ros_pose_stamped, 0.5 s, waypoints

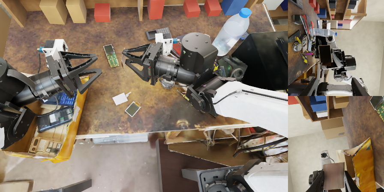R 357 -22 190, 47 86 -19, -22 -9 -97, 34. L 321 63 217, 36 -93 -3, 4 -1 100, 57. Camera 86 -17 590, 36 -8 -93, -11 -99 4
right_pose: {position: {x: 0.3568, y: -0.0215, z: 0.1897}, orientation: {x: -0.730, y: 0.247, z: -0.113, w: 0.627}}
right_gripper: {position: 0.0340}
left_pose: {position: {x: 0.3211, y: 0.0632, z: 0.2172}, orientation: {x: 0.703, y: 0.143, z: 0.114, w: 0.688}}
left_gripper: {position: 0.0573}

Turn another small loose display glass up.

right_pose: {position: {x: 0.3516, y: -0.0168, z: 0.2080}, orientation: {x: -0.703, y: 0.172, z: -0.134, w: 0.677}}
right_gripper: {position: 0.0312}
left_pose: {position: {x: 0.3275, y: 0.0405, z: 0.2143}, orientation: {x: 0.698, y: 0.139, z: 0.123, w: 0.692}}
left_gripper: {position: 0.0577}
